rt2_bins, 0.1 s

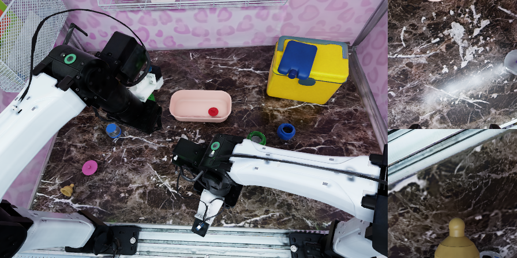R 112 -14 85, -11 4 -99, 41 91 -1, 36. L 258 152 225, 16 -16 -97, -38 -92 9, 51. Camera -4 -8 699, 46 9 -88, 4 -100 -8

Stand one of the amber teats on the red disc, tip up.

0 127 124 133 129 128 128 172 128 127 129 125 128 131 111
